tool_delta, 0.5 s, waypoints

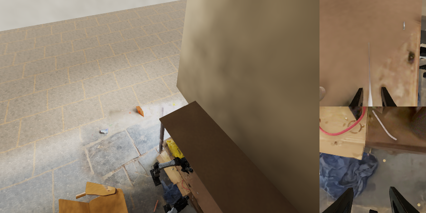R 277 2109 166, 38 87 31, 63 0 -78, 54. L 342 1862 433, 60 63 -49, -64 1 -77, 28. Camera 2218, 0 80 60, 100 0 0

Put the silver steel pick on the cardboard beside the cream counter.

R500500500500500500499 L498491566501497494499
